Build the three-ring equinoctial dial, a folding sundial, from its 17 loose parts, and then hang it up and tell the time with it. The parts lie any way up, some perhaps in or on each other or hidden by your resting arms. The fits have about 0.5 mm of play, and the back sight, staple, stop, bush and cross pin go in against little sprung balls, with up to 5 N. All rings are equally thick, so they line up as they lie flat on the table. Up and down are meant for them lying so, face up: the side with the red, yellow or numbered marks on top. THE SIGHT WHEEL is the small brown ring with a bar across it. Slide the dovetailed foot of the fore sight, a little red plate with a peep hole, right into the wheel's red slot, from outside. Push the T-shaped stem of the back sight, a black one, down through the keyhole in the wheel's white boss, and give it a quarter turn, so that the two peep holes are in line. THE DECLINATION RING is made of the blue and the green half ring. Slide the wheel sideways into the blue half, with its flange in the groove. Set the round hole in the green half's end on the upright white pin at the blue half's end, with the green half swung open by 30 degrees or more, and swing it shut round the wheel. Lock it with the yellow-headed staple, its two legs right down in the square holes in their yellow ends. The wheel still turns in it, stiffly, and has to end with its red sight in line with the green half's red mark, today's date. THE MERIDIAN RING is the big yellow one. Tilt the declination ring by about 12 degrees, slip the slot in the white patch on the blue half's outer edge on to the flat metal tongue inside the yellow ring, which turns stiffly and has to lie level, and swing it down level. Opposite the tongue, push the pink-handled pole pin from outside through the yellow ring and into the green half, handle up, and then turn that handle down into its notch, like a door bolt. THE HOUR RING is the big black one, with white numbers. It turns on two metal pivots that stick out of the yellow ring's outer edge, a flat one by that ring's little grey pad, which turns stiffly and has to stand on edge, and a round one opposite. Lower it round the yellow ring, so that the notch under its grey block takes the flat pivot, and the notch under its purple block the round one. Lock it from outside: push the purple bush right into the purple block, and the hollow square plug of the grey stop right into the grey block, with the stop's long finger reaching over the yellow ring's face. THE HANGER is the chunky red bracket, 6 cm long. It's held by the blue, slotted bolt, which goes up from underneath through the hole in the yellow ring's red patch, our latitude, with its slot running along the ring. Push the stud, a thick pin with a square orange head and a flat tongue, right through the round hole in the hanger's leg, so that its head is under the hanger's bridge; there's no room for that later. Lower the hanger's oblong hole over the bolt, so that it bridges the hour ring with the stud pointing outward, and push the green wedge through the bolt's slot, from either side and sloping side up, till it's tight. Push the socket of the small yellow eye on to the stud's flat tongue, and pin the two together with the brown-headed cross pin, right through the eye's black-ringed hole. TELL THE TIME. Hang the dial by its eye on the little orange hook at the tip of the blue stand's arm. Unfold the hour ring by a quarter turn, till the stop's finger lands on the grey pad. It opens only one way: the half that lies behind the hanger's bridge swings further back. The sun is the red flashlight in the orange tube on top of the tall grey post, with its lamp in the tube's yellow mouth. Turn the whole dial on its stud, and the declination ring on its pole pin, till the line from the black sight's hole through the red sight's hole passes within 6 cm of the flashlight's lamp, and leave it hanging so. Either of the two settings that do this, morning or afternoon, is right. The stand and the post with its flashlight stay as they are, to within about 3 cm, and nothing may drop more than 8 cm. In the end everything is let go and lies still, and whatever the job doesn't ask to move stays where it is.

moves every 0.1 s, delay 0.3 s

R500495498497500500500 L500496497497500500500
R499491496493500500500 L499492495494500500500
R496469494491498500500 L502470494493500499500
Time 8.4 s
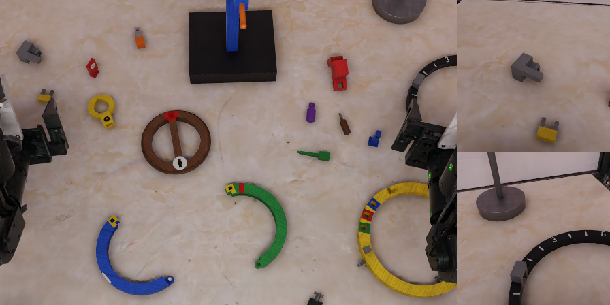C567 R582684344518528594598505480095 L421690347488539591599501513094

R493450495491497500500 L506449496495501499500
R487443490485495500500 L512438493493502498500
R481453483476492500500 L517444486487503498500
R476466477468490500500 L519454479481504497500
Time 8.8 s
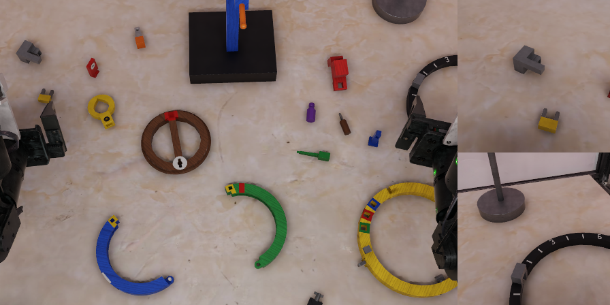C567 R582676344518530594598505480095 L421685345488543589599502513094

R476473472464490500500 L518459475478503497500
R477474469463490500500 L517460472477503497500
R477470468465490500500 L518459471477503497500
R478468470467491500500 L518457470478503497500
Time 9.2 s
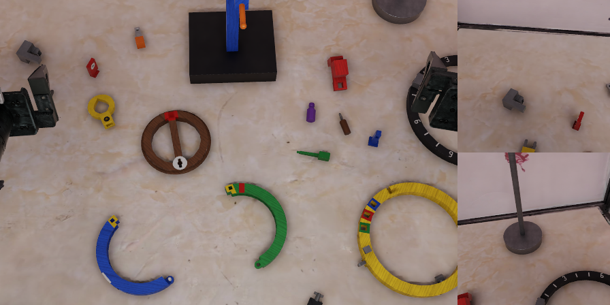C567 R576649344511536593599504487095 L426661345493545589600500508094

R479466471470491500500 L518457470478503498500
R484475474475493500500 L518460472479503498500
R488483477480494500500 L517460474481503498500
R493501479484496500500 L511475478485502498500
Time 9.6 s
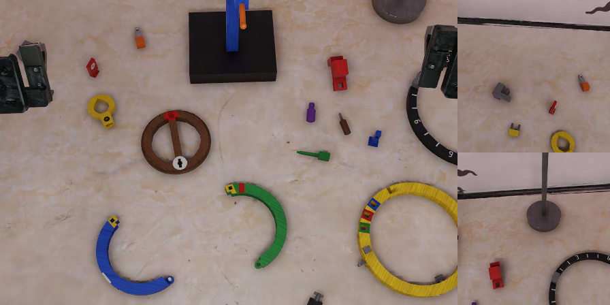C567 R569632341502555584600503495095 L432643341498556583600498504094

R496508483488498500500 L505490481488501499500
R498510486491499500500 L502502483490500500500
R498505491495499500500 L503500488493501500500
R498501494497500501500 L504492493496501499500
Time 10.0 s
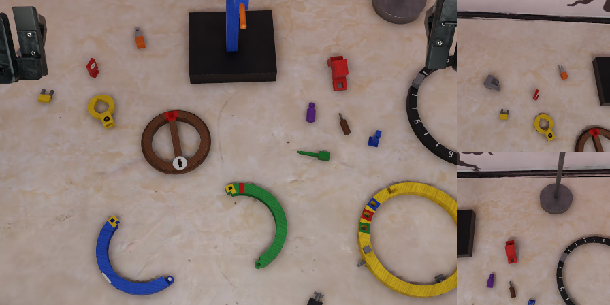C567 R565621338497568574600503501095 L438625337502567575600497500094

R498499496 L503488495
R498498497 L503490496
R498499498 L502494496
L502496496
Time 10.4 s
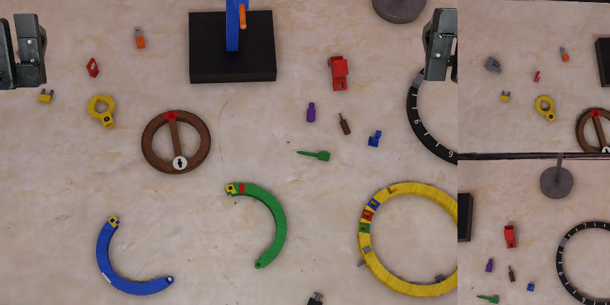C567 R565623335497572570600503501095 L438625335502572569600497500094

L502495497
L502494498
L502494498
L502495499
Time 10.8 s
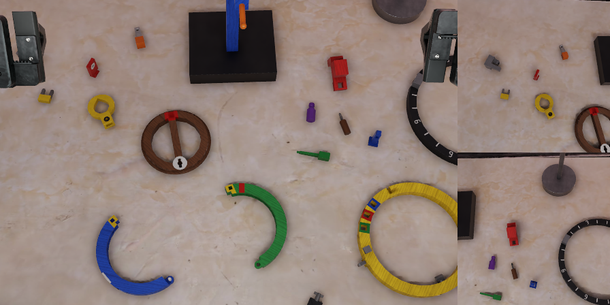C567 R564623335496572569600504501095 L438625334502573568600497500094

L501497499
L501498499
hold
hold
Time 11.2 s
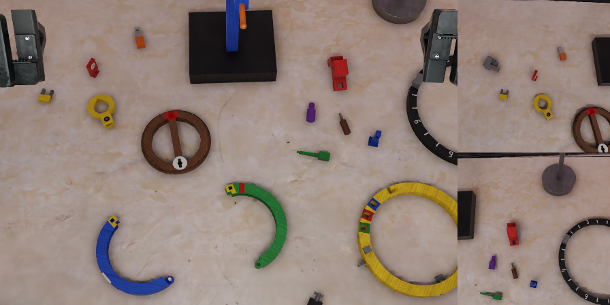C567 R564623335496572569600504501095 L439624334503573569600497500094

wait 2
R499506491498500500500 L501506491498499500500
R498512482496501500500 L502513482496499499500
R496520470493501500500 L504521470493499499500
R497524460491501500500 L503526461491498499500
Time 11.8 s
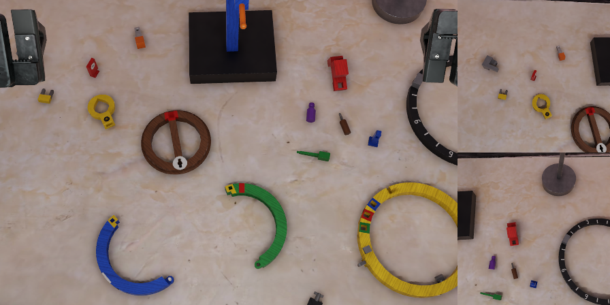C567 R564623335496572569600504501095 L439623333503573569600496500094

R499523460491502499500 L503524461492498500500
R500524460491503499500 L501526461491497500500
R500527460490503499500 L500528462491496501500
R501529460490504499500 L499529462490496501500
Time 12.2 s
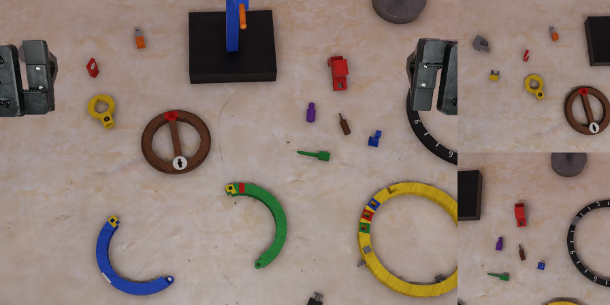C567 R561628327493576564600506503095 L442628325506577564600494498094

R501528459490504499500 L499530461490496502500
R501528459490504498500 L499530460490496502500
R501527460490504498500 L498529461491496502500
R503526464491504498500 L497527465492496502500
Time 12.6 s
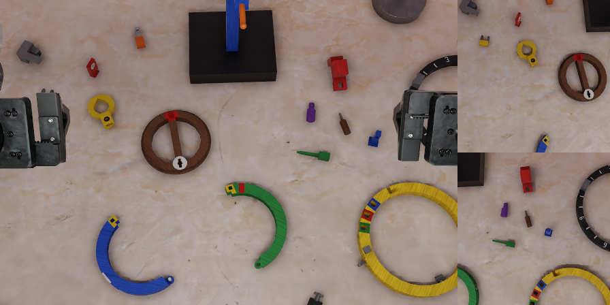C567 R557635315492581558600507504095 L445635313508582557600492498094

R504523469492504498500 L495523471493495502500
R505519474493504497500 L495520476494496503500
R505516478494504497500 L494518481495496503500
R506514482495504497500 L494516483496496504500
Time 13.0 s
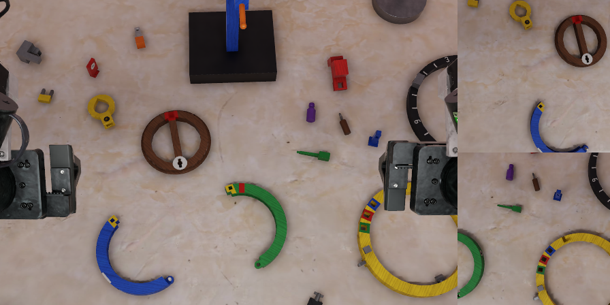C567 R554642304491586550600509504095 L447642302509586550600491497094

R508513486496504497500 L492513487497496504500
R509511489497503496500 L492511490497497504500
R508510490498502496500 L491511491497497504500
R507510489498502496500 L493512490497498504500
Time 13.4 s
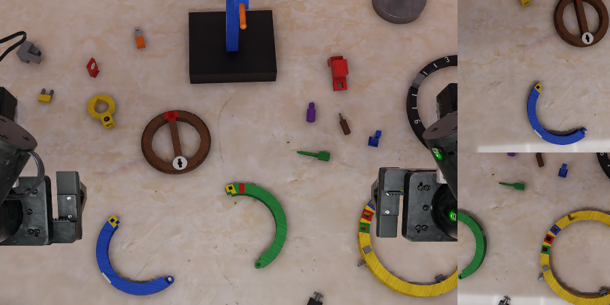C567 R553646298490588546600509503095 L449646296509588546600491498094

R507510489498501496500 L493512489498499504500
R508510489497502496500 L493512489498499504500
R509509491498502496500 L492510492498498504500
R509507494498502496500 L491508495499498504500
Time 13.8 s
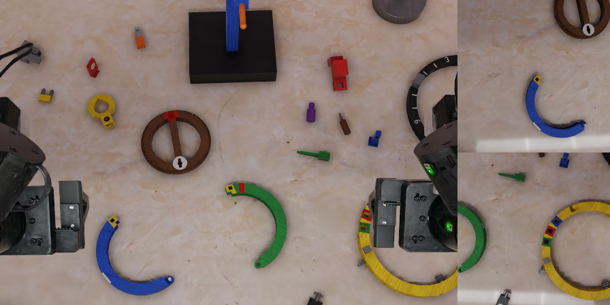C567 R552647295490589544600509503095 L449648294509589544600490499094

R509506495499502496500 L491508497499497505500
R509505497499502496500 L491508498499498505500
R509505497499502496500 L491507498499498505500
R509505497499501496500 L491507498499498505500
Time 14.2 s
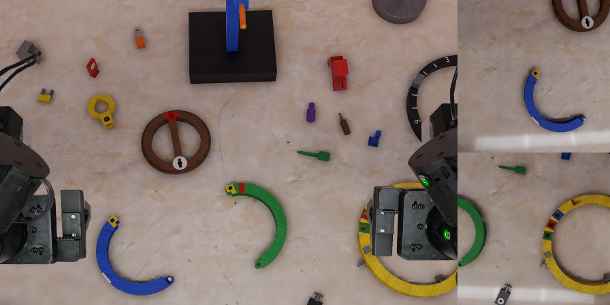C567 R552648294490590543600509503095 L450649292510590543599490499094

R508504497499501497500 L492505498500499504500
R506503498 L494503499
R503501499 L496501499
hold
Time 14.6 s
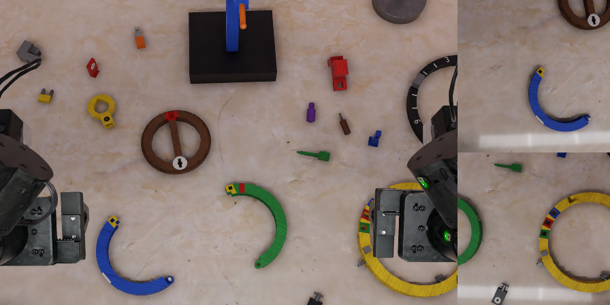C567 R553649293492590542600508502095 L448650291507590542600493500094

hold
hold
hold
L493502504500503501500
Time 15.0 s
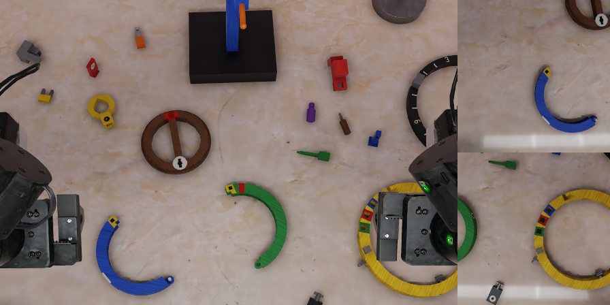C567 R554649292493590542600507502095 L447650291505590543600494500094

L485503507500505502500
L473504511500505503500
L470504512501507503500
L475504512501509503500
L476505513501510503500
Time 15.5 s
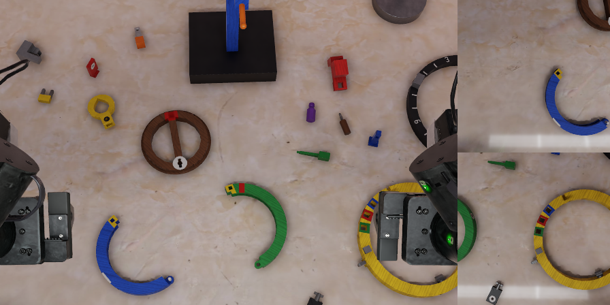C567 R554649292493590542600507502095 L442651292502590543600497502094

L475504516502510502500
L472504517503509502500
L471503519504510503500
L471502520504511503500
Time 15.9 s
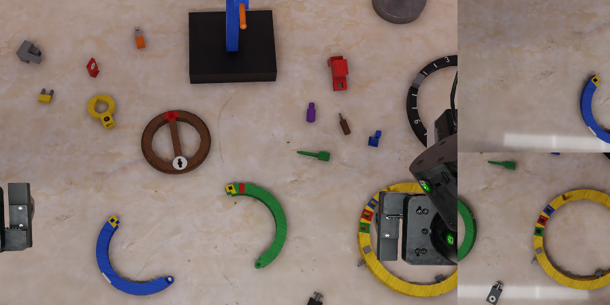C567 R554649292493590542600507502095 L430654295496591541600503504094

L471502521504510503500
L470503522504509503500
L468504523504509503500
L468504523504508503500
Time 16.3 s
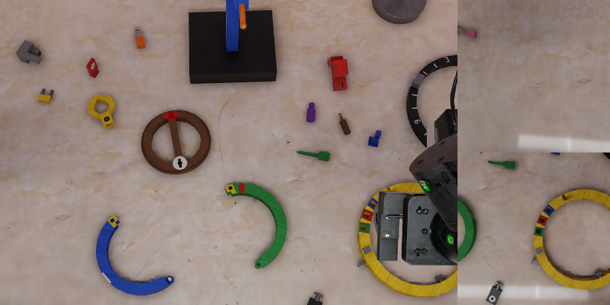C567 R554649292493590542600507502095 L416656298491591541600507506094

L471501522505508503500
L476500520506508503500
L480499518505507502500
L484499517505506501500
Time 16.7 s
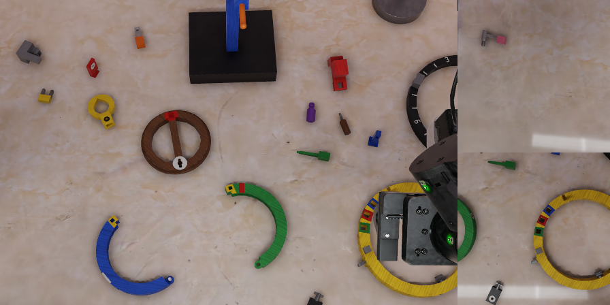C567 R554649292493590542600506502095 L404659302488591539599511505094

L487499516505505501500
L491497514505504500500
L493496513506503500500
L493497513505503499500
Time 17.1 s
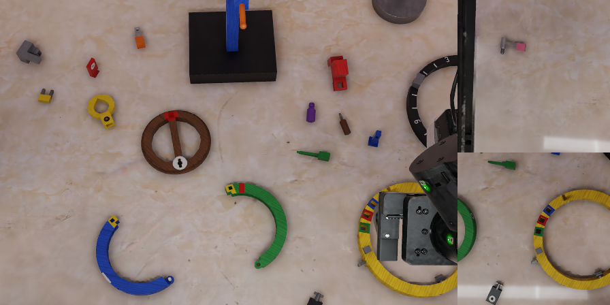C567 R554649292493590542600506502095 L397661304486591539599514502094

L492497513505503499500
L492498512504503499500
L492497512505502499500
L495495512505502499500
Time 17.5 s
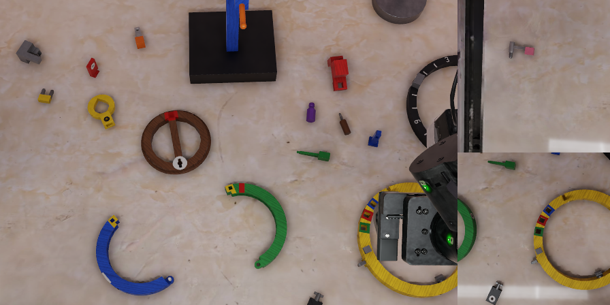C567 R554649292493590542600506502095 L395661305485591539599516502094

L497494512506503499500
L499494512506503499500
L499493511506503499500
L500494510505502499500
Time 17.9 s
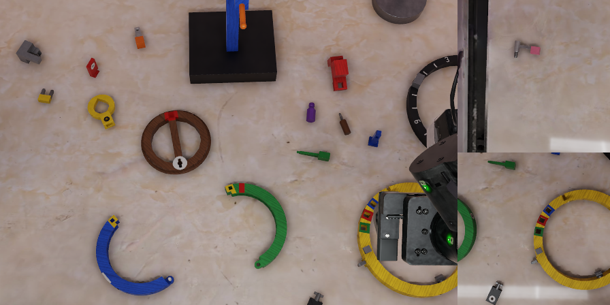C567 R554649292493590542600506502095 L392662306485591538599516502094

L500494510505502499500
L500494509504502499500
L500495507504501499500
L499495505
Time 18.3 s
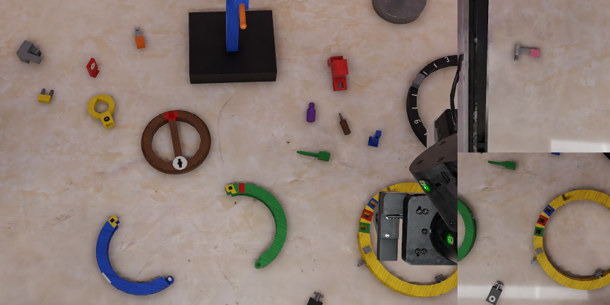C567 R554649292493590542600506502095 L392662306485591539599516501094

L499495503
L499497501
hold
hold
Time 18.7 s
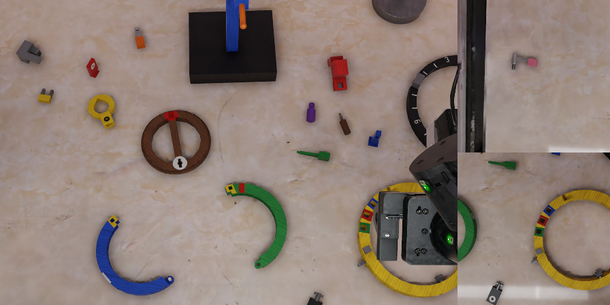C567 R554649292493590542600507502095 L392661308487590543599514501094

hold
R490503507504499501460 L506504511503502500460
R480506514508499503460 L512507522508504499460
R471513518510497503460 L519514531511506498460
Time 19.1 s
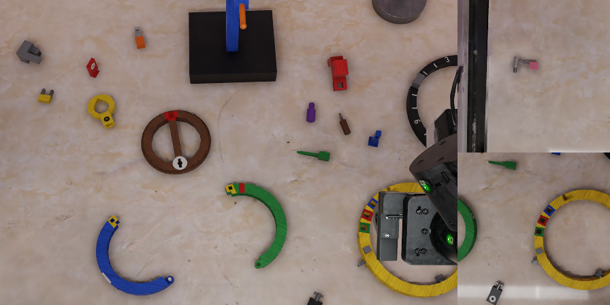C567 R554649292493590542600507502095 L392660309487589543599514501094

R466516521512498503460 L525521534511507496465
R465517523512498503460 L526521535512506495475
R464516524513499503474 L526518537513506495492
R464515525513499504491 L526518538514506495500
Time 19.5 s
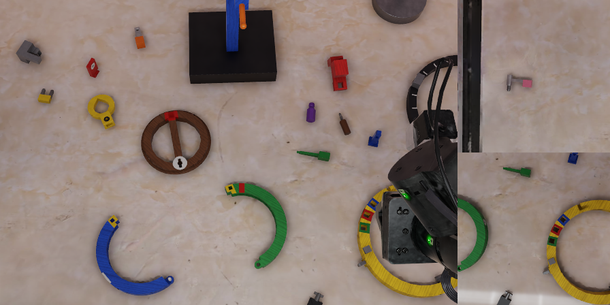C567 R548653295489588546599508507037 L395663314490586549599514496037

R462514524514498504500 L526520539514506494500
R473507519511500504500 L518515528510504495500
R472507519511499504500 L518514529510504495500
R471509520512499504500 L521514531512505496500
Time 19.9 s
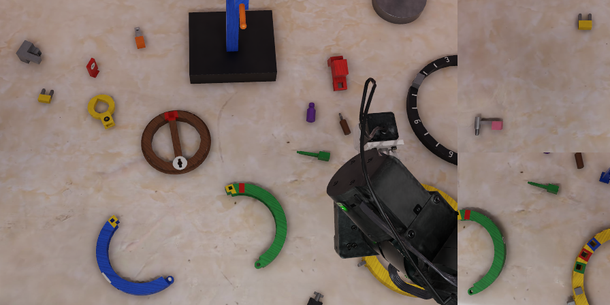C567 R537661300487585552599507513000 L404670324498581559599511489021

R466515521512498503500 L528521535512507495500
R474511516510498503500 L521517525509505495500
R472508517511498503500 L520513527510504495500
R470508518512497504500 L522512530512505495500
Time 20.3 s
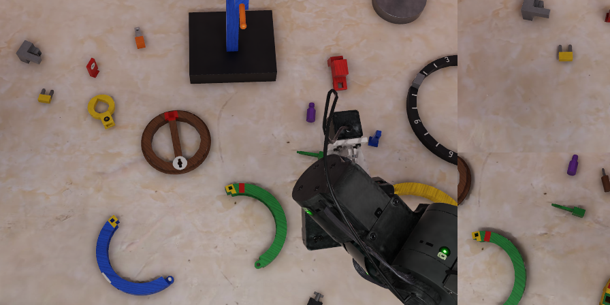C567 R530664304483580557598509516000 L409673332504576565599508485021

R464514520512496503500 L528519534512507495500
R463518521512496502500 L530523534512508494500
R461515521513496503500 L529520534513508494500
R460512521514496504500 L530516535515508494500
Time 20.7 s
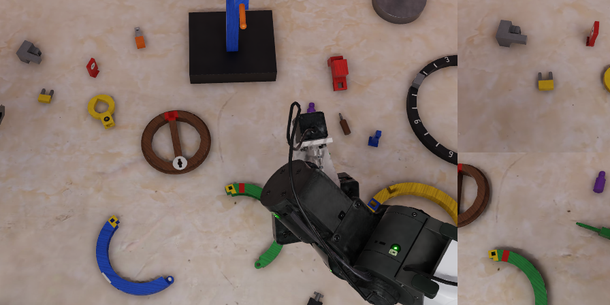C567 R520671309480575562597509521000 L416680341512569571597505478021

R460512521514495504500 L530516533514508494500
R460513521514495504500 L530517531513507494500
R461513520514496504500 L528517528512507495500
R461513519514496504500 L523513522510506495500
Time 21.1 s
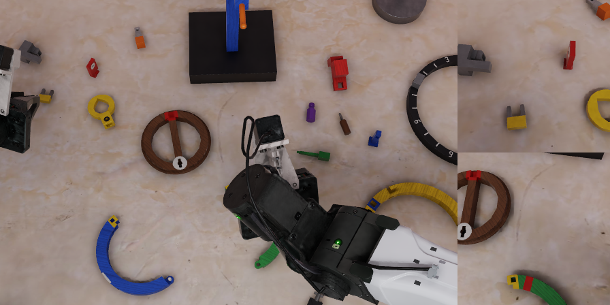C567 R509680315476570567596507527000 L425689350522562575595502470021

R460512519514496504500 L519509517509504496500
R461510519514496505500 L516504514508503496500
R462507519513496505500 L513500510506503497500
R464501518512496506500 L510499506504502498500
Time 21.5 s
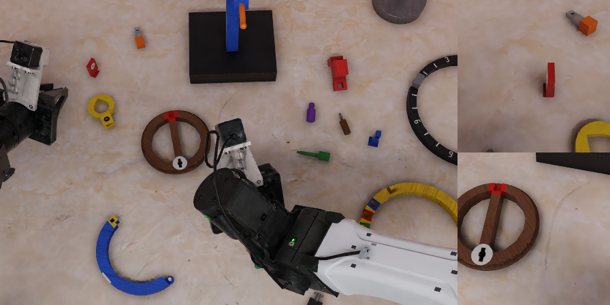C567 R498688320472564571594504533000 L432697358530556577593500464021

R468497516511497506500 L507497503503501499500
R473496512510498505500 L506498502
R478496509508499504500 L506499501
R483496507507499503500 L506500501
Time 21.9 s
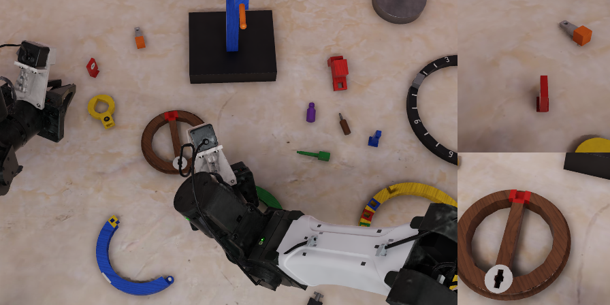C567 R490696325468559574592501538000 L434698360532552579592501462021

R486496506506500503500 L505501500
R488497505505500502500 L502502500
R488499505504500502500 L500502500
R488500504504500501500 L500502499
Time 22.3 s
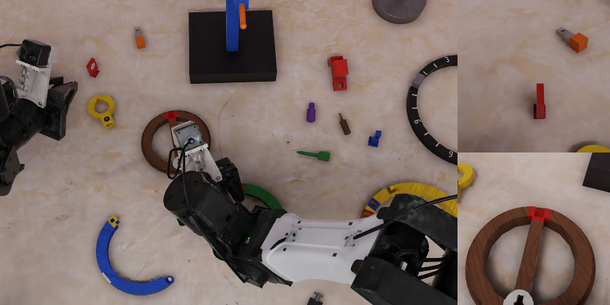C567 R485697327465554577591501541000 L435697361533550580592501461021

R488501504504500501500 L500502499
R489501503504500501500
R491499502503500501500 L499502499
R493497502503500502500 L499502499
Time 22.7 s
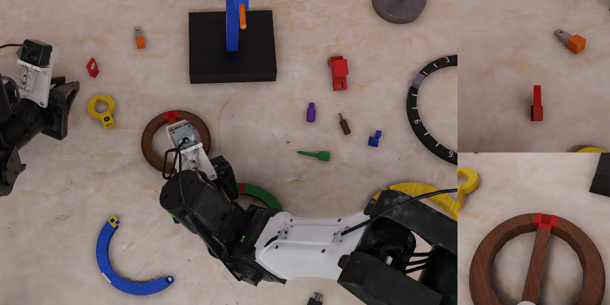C567 R482698329464553577591501541000 L436697361534550580592500461021

R494496501503501502500
R494496501503501502500
R495497501
R495498501
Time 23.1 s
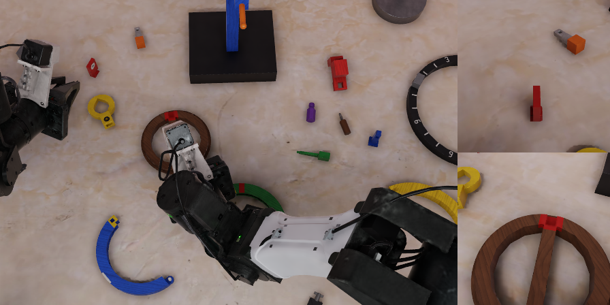C567 R481699329464552578591500542000 L436697361534550580592500461021

R496498500
R498498500
hold
hold
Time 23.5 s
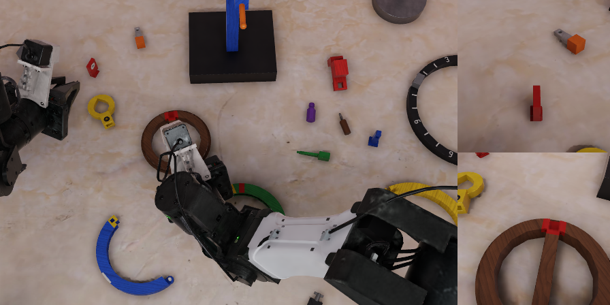C567 R480699329464551578591500542000 L436697361534550580592500461021

hold
hold
hold
hold
